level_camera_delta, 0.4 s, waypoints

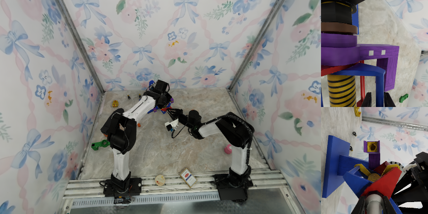R 62 711 530, -78 5 62, -13 -99 -7, 21. L 51 675 589, 38 74 56, 65 -64 41, 15. Camera 859, 1 78 62, 100 -1 0

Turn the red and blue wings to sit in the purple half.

R500500500500500500479 L499496500500500500488
